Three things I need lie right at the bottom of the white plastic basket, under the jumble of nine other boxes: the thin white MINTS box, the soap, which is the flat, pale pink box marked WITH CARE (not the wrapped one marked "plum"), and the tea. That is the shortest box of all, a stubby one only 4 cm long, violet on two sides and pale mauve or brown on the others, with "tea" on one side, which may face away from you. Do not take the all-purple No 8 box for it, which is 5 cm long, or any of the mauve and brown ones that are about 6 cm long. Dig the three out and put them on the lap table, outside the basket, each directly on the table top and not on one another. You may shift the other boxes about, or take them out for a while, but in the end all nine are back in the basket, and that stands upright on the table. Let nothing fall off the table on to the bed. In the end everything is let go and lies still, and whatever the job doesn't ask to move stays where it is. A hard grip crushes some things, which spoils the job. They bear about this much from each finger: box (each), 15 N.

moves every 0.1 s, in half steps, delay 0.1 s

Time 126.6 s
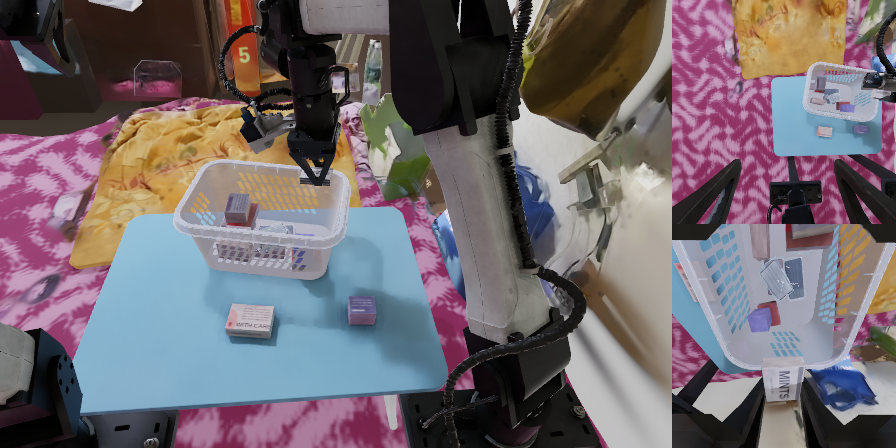C542 R498593385509600503509496599036 L421547355500590543600498505094

R472500355510504511500
R471516359508508510500
R467556388509510512500
R459588413507512512500
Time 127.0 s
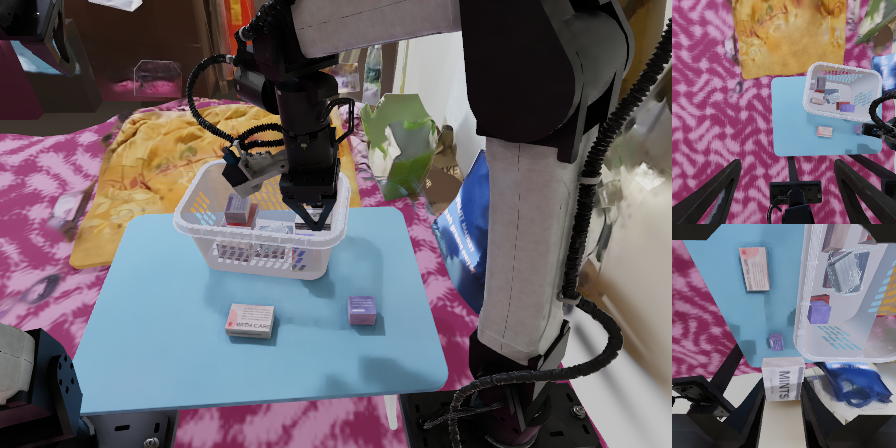C542 R497593358510599503504496600036 L421547355500590543600498505094

R461630459507514514500
R462654490508514516500
R466654512510512516500
R471650515509510514500
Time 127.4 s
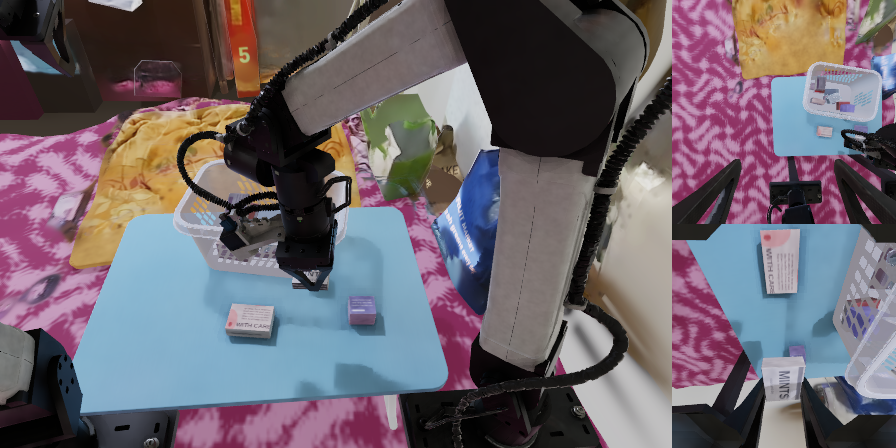C542 R498611347511599503506496600036 L421547355500590543600498505094

R473620514510508516500
R477596513510506516500
R479572512507506514500
R484560508507506512500
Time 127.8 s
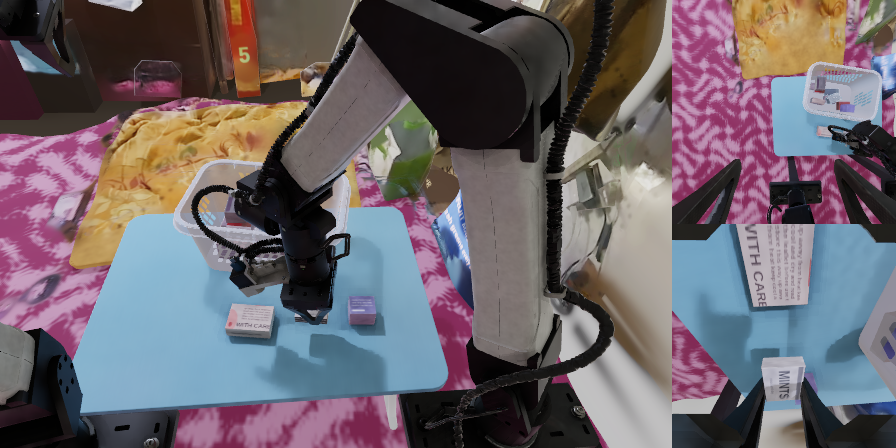C542 R498629347509599504507495600036 L421547355500590543600498505094

R489548504503506509500
R496542500503506508500
R496534500502504506500
R495526498500504504500
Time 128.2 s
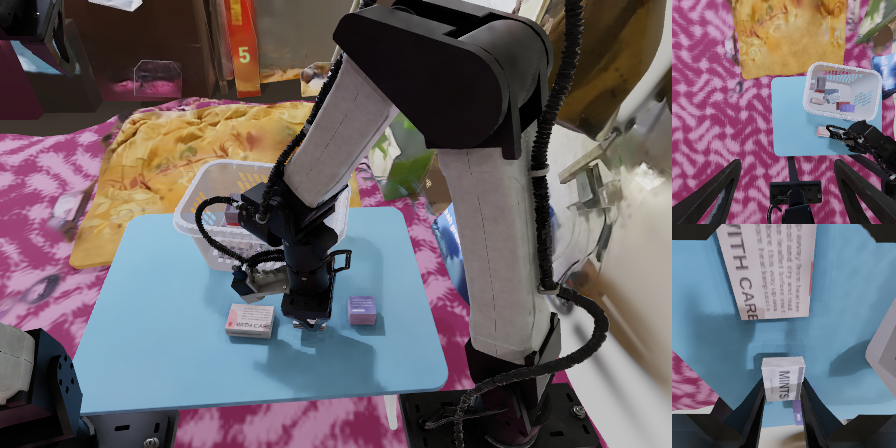C542 R497634347506600507508493599036 L421547355500590543600498505094

R495522498
R495520498
R497520497
R497520497
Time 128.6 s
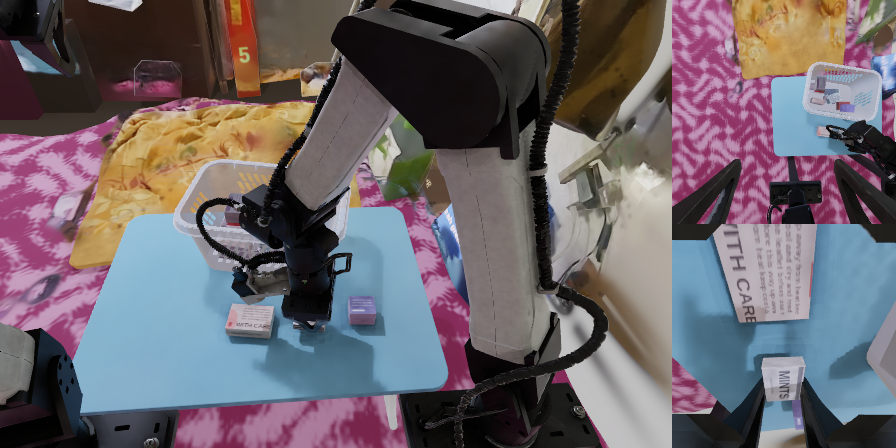C542 R497634348505600507508492599036 L421547355500590543600498505094

R499516496
R499510496
R499504496
hold
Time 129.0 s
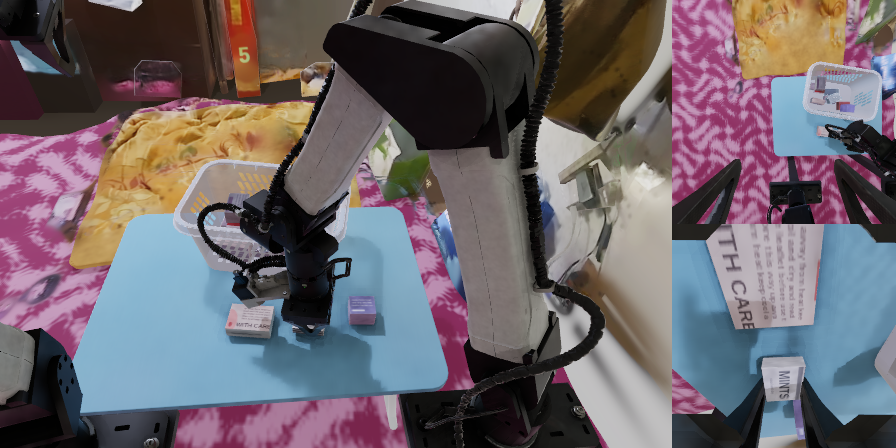C542 R497637347505600507509493599036 L421547355500590543600498505094

hold
hold
hold
R502500499500500500514
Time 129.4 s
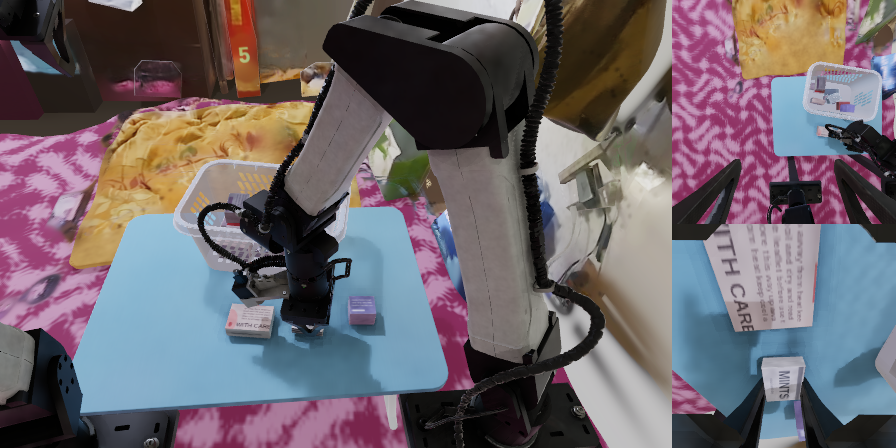C542 R497637347504600507510493599036 L421547355500590543600498505094

R502500499500500500511
R499466498500500500505
R497430499
R494374496
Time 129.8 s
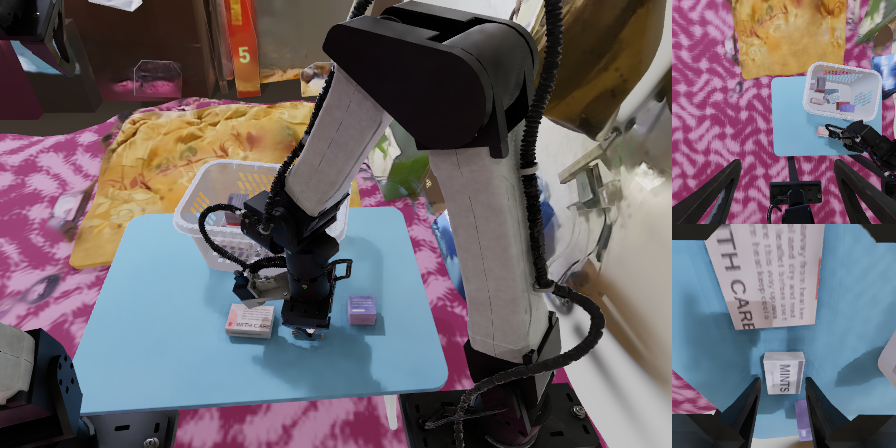C542 R497636347505600506510494599047 L421547355500590543600498505094

R489322498
R484312502
R497330491
R514396475492498490500
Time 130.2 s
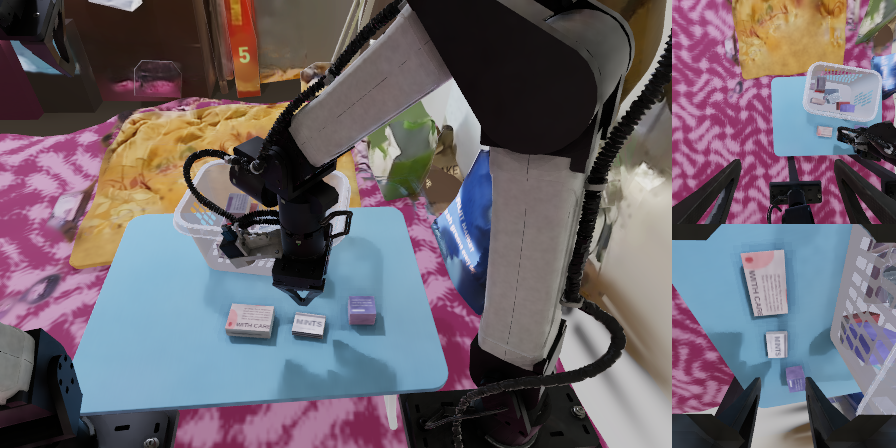C542 R494614349500600510512490599047 L421547355500590543600498505094

R523444470491498488500
R521468475492498490500
R510472486
R501472491
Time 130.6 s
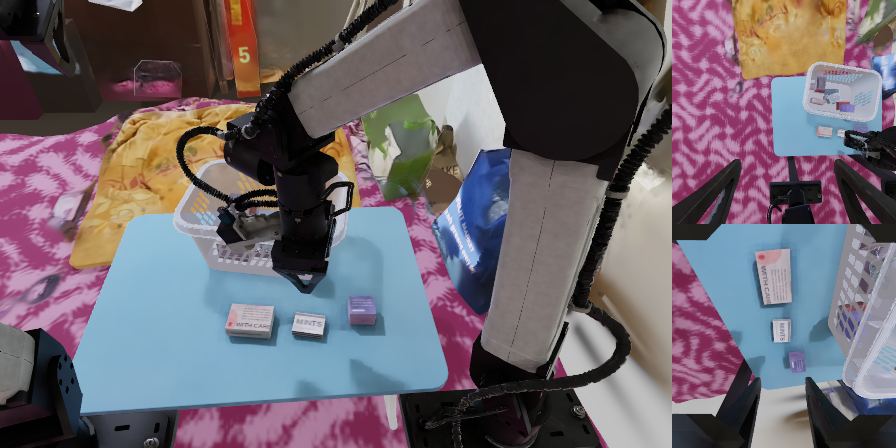C542 R496608347505600506511494599047 L421547355500590543600498505094

R498472494
R495474498
R494476502
R496484501
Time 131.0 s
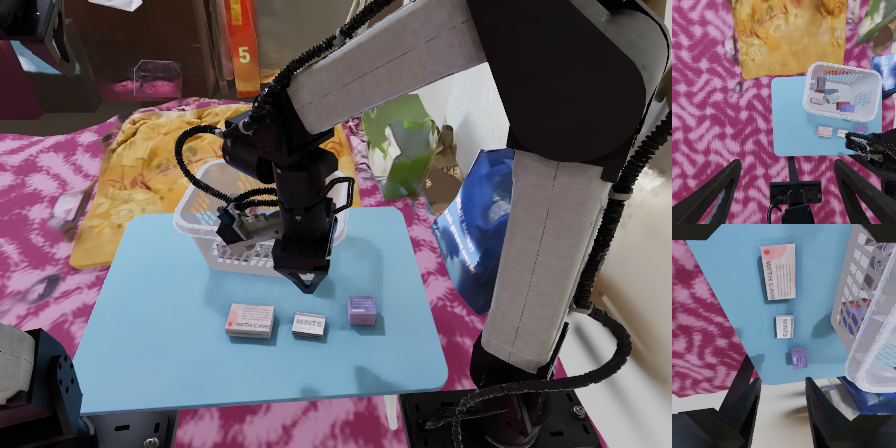C542 R496606346506600505510494599047 L421547355500590543600498505094

R498494501
hold
hold
hold
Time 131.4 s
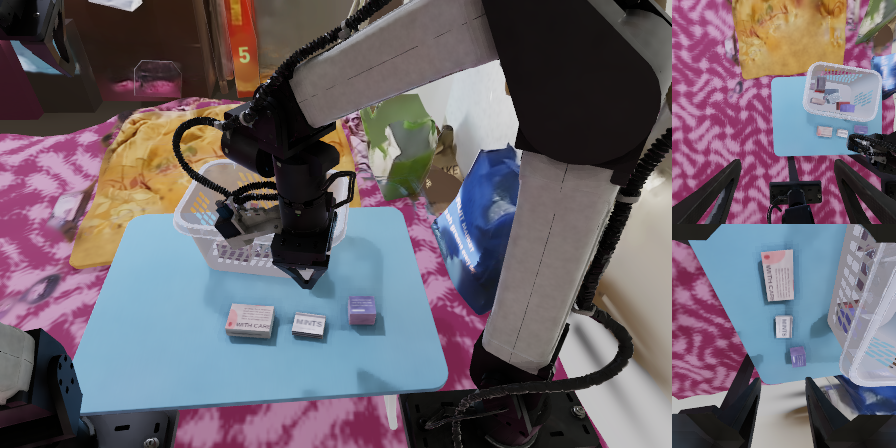C542 R496604346505600506510494599047 L421547355500590543600498505094

hold
hold
hold
hold
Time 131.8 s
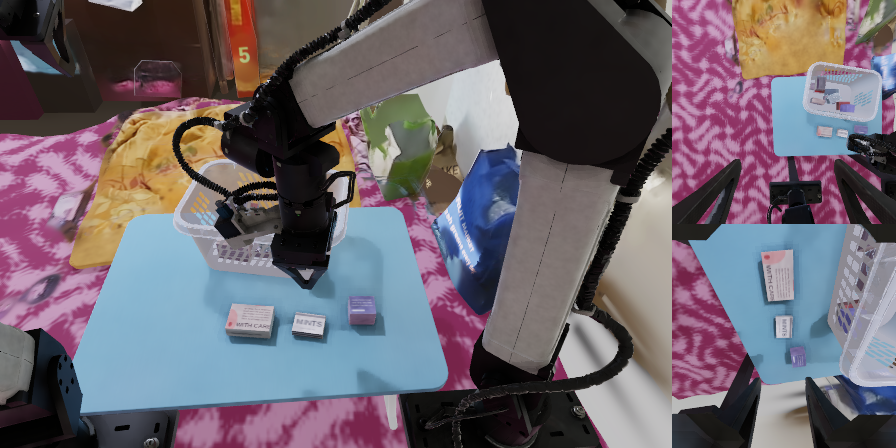C542 R496604346505600506510494599047 L421547355500590543600498505094

hold
hold
hold
hold
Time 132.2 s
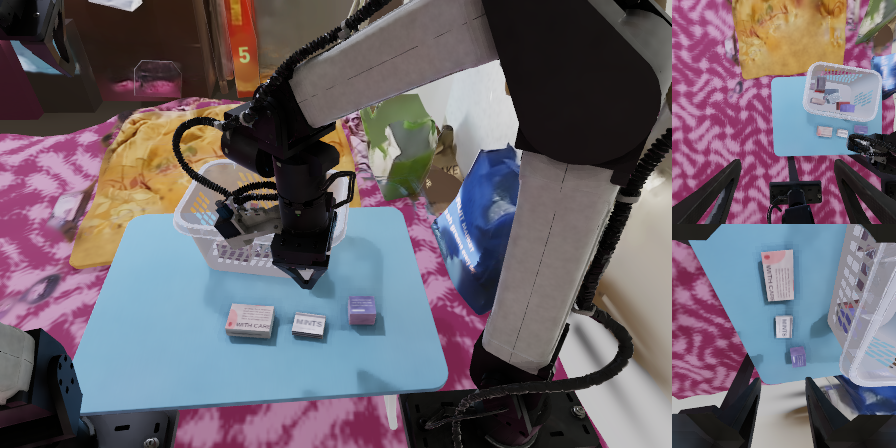C542 R496604346505600506510494599047 L421547355500590543600498505094

hold
hold
hold
hold
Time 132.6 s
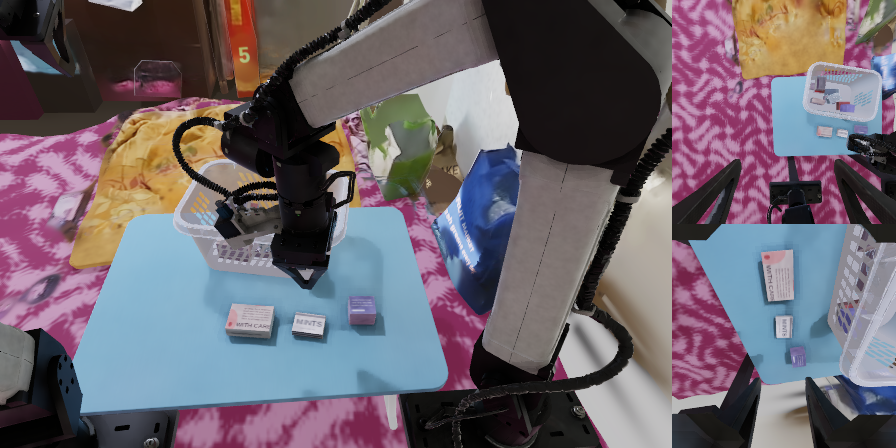C542 R496604346505600506510494599047 L421547355500590543600498505094

done
